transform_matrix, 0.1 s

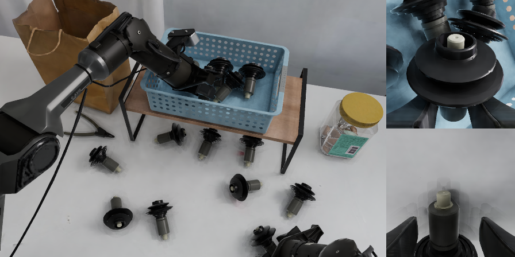R 223 -187 27, 25 33 -91, -78 63 1, 56. L 488 25 190, 23 -61 -76, -39 -77 50, 26. Camera 22 -62 729, 55 13 -82, 24 -97 0
right matrix: -0.577 -0.778 0.250 0.223 -0.705 0.629 0.328 -0.187 -0.412 0.013 -0.911 0.027; gripper: 0.056
left matrix: 0.891 -0.393 0.228 0.488 -0.185 -0.772 -0.608 0.025 0.415 0.499 -0.761 0.190; gripper: 0.026

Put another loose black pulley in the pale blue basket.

right matrix: -0.570 -0.781 0.257 0.225 -0.715 0.625 0.313 -0.188 -0.405 -0.006 -0.914 0.023
left matrix: 0.890 -0.402 0.217 0.485 -0.200 -0.769 -0.607 0.022 0.411 0.497 -0.764 0.186; gripper: 0.000
